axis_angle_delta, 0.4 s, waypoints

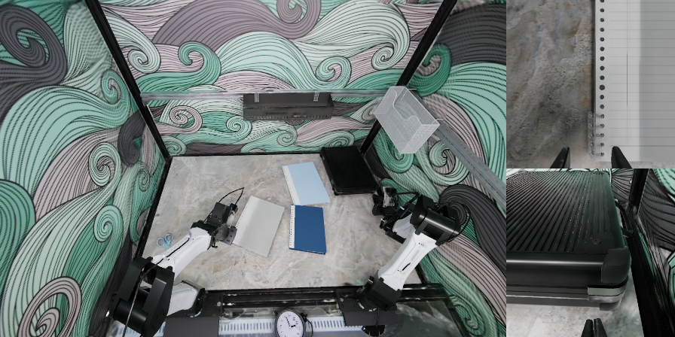R 424 -511 27, 96 9 -28, 9 -100 -1, 0. L 254 197 53, 39 -18 -90, -41 -91 0, 29. Camera -103 95 889, 64 -1 -76, -2 -100 -1

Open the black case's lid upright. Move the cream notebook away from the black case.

right position: 0.3 0.1 0.0; rotation: -0.22 -0.48 0.85 1.2; gripper: 0.0
left position: 0.0 0.1 0.0; rotation: 0.65 -0.29 0.70 0.3; gripper: 2.8
